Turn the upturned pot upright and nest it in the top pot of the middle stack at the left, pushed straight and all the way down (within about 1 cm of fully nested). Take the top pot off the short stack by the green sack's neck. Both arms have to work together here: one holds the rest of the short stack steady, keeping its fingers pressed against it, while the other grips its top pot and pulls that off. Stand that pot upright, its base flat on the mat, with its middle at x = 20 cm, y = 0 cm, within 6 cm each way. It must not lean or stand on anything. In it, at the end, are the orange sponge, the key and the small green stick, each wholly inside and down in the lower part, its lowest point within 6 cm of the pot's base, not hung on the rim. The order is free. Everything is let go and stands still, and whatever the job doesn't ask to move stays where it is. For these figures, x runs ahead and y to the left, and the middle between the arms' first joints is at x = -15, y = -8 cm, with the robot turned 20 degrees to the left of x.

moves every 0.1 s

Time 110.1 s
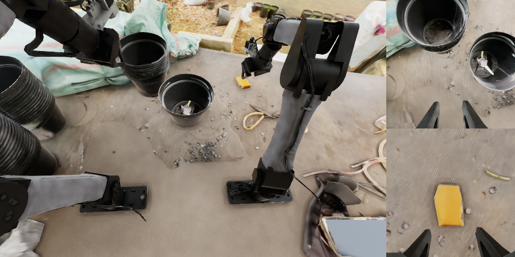C559 R564625398493594532596498527061 L450567340511583554598501479030

R500506496498498503500
R500506496498498503500
R500506496498498503500
R500504496
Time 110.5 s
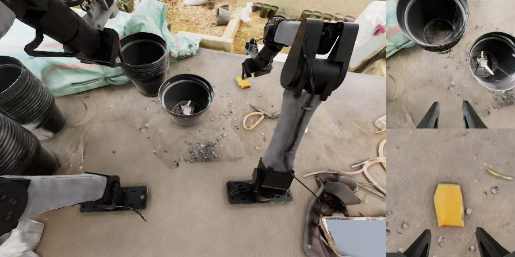C559 R565627398491595531596499528061 L450567340511583554598501479030

R499502497
R498501498
R499501498
R499501498
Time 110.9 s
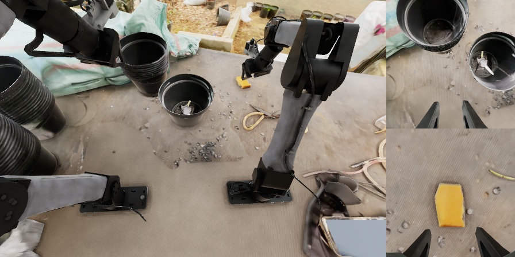C559 R564627398490594531596501529061 L450567340511583554598501479030

R499501498
R500501498
R500500498
hold
R495502507500500500519
R491503516500500500519
R491511518501501499510
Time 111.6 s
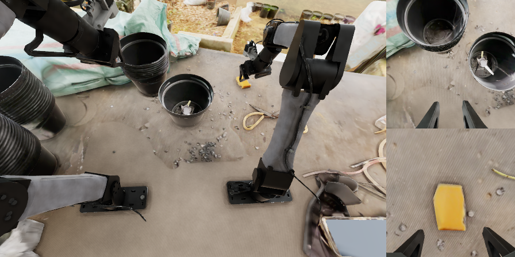C559 R564630399489595529596502529079 L450567340511583554598501479030

R492511518
R493509515503501499500
R496508515504502499500
R499508515505502499500
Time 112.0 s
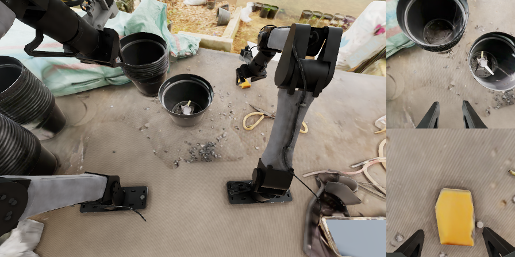C559 R562636400489596526595503530079 L450567340511583554598501479030

R499505515505502499500
R499504513505502498500
R499506511504502499500
R498507509504502499500
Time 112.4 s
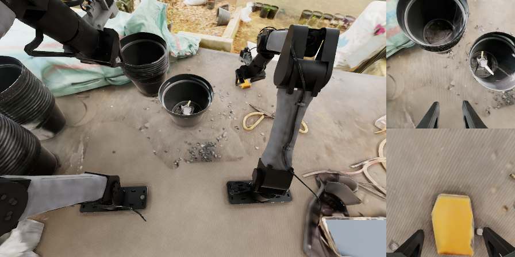C559 R562638401489596527595503530079 L450567340511583554598501479030

R498508509504502499500
R498506508504502499500
R499502509504502499500
R498502508503502499500
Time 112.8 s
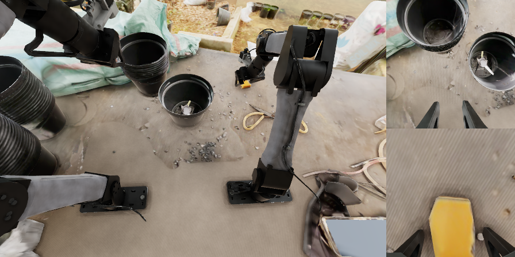C559 R562639401489595529595502530079 L450567340511583554598501479030

R498501506502502499500
R498501506502502499500
R498501506
R498501505
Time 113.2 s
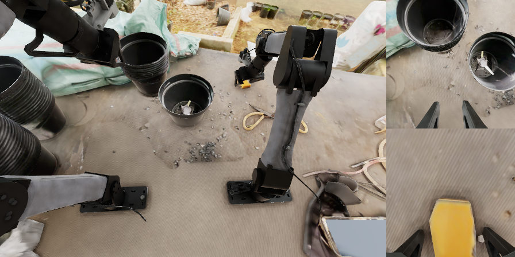C559 R562640402489595529596502529079 L450567340511583554598501479030

R499500504
R501500502
R502500501
R502501500
